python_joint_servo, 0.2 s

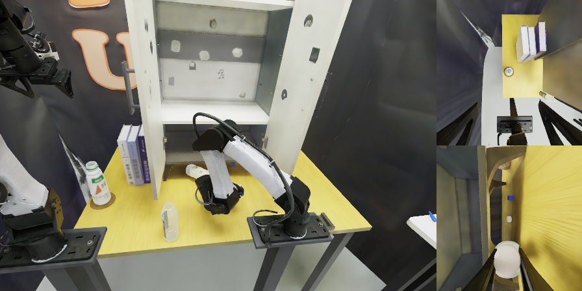R joints 48 156 42 81 62 114, 341 -154 86, 92 -30 -26, -28 -2 -96, 31. L joints 14 78 98 -85 7 12, 272 356 494, 45 -2 -89, 0 -100 2, 92. Camera -320 -18 683, 84 -15 -52, -14 -99 7
right.servo_j([0.834, 2.728, 0.727, 1.420, 1.085, 1.983])
right.gripper.move(0.031)
left.servo_j([0.237, 1.354, 1.716, -1.489, 0.129, 0.209])
left.gripper.move(0.092)

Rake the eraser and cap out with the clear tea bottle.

right.servo_j([0.830, 2.729, 0.747, 1.402, 1.093, 2.005])
right.gripper.move(0.000)
